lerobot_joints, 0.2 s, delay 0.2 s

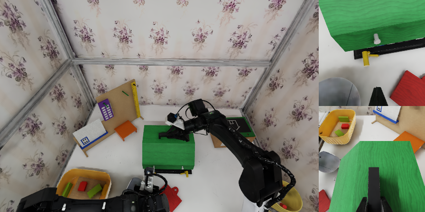R joints 22 111 99 -50 -51 -53, 360 -6 223, -4 83 -55, 100 2 -4, 14. L joints -77 76 39 -31 -44 -59, 172 74 101, 74 -11 -67, -15 -99 -1, 0. Camera -55 17 851, 69 4 -72, 5 -100 -1
{"right_j1.pos": 22.5, "right_j2.pos": 111.1, "right_j3.pos": 98.6, "right_j4.pos": -50.3, "right_j5.pos": -50.5, "right_j6.pos": -53.2, "right_grip.pos": 15, "left_j1.pos": -76.7, "left_j2.pos": 75.5, "left_j3.pos": 39.2, "left_j4.pos": -31.1, "left_j5.pos": -43.8, "left_j6.pos": -59.4, "left_grip.pos": 0}

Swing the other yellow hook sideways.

{"right_j1.pos": 22.6, "right_j2.pos": 110.1, "right_j3.pos": 91.1, "right_j4.pos": -41.9, "right_j5.pos": -49.4, "right_j6.pos": -53.3, "right_grip.pos": 0, "left_j1.pos": -76.7, "left_j2.pos": 75.5, "left_j3.pos": 39.2, "left_j4.pos": -31.1, "left_j5.pos": -43.8, "left_j6.pos": -59.4, "left_grip.pos": 0}
